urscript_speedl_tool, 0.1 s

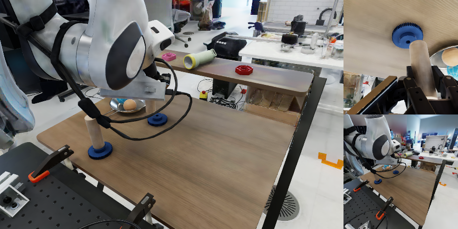R -75 298 565, 5 84 53, -99 -3 14, 29. Camera 401, -2 55 84, 100 4 0

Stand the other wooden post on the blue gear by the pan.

speedl(in_tool([0.011, 0.003, 0.029, 0.01, -0.07, -0.03]), a=5)
rq_move(255)
